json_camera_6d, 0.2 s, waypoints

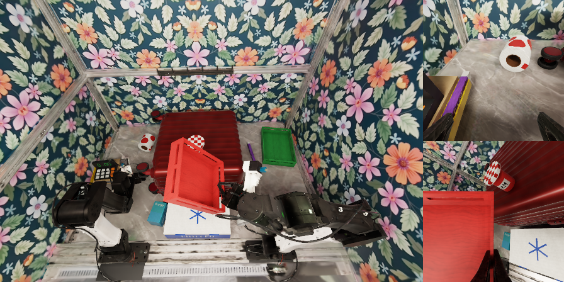R 32 138 568, -60 -28 75, 62 43 66, 4. L -414 142 954, -21 -52 83, 98 -12 17, 94. Camera 897, -2 -64 -77
{"right": {"position": [0.032, 0.138, 0.568], "rotation": [0.505, -0.859, 0.088, 0.618, 0.430, 0.659], "gripper": 0.004}, "left": {"position": [-0.414, 0.142, 0.954], "rotation": [-0.015, -0.847, -0.531, 0.977, -0.125, 0.172], "gripper": 0.094}}

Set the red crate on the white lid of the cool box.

{"right": {"position": [0.020, 0.180, 0.617], "rotation": [0.393, -0.919, 0.019, 0.779, 0.344, 0.524], "gripper": 0.000}, "left": {"position": [-0.414, 0.142, 0.954], "rotation": [-0.015, -0.847, -0.531, 0.977, -0.125, 0.172], "gripper": 0.094}}
